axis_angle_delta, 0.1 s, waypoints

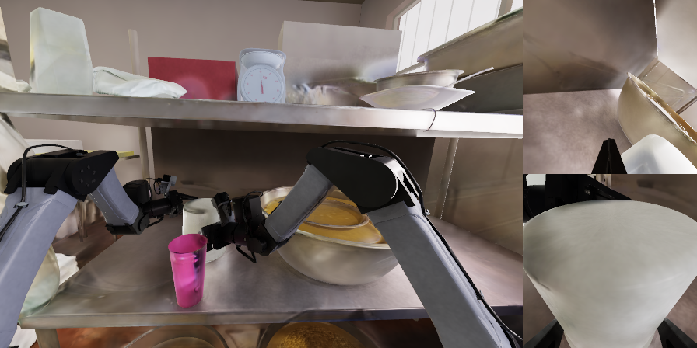R 423 109 99, 70 66 -27, 69 -73 0, 86. L 547 202 154, 57 -82 4, -65 -42 63, 0. Camera -140 -6 391, 98 -5 -19, -5 -100 3

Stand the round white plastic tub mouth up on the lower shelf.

right position: 1.1 0.6 0.2; rotation: -0.14 0.82 0.56 0.7; gripper: 8.6
left position: 0.1 0.1 -0.4; rotation: 0.57 0.45 -0.69 0.3
